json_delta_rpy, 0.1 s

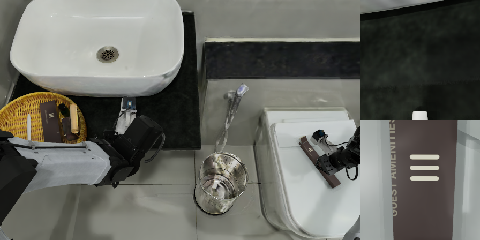R 368 -531 -288, 21 13 -97, 46 -89 -2, 28. L 345 140 18, 73 20 -66, 3 -97 -26, 7. Camera 0 -2 701, 49 -1 -87, 0 -100 1

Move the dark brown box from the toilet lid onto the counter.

{"right": {"grip": 0.27}, "left": {"position": {"x": -2.1, "y": -0.1, "z": -1.7}, "rotation": {"roll": 0.6, "pitch": 0.1, "yaw": 3.9}, "grip": 0.04}}
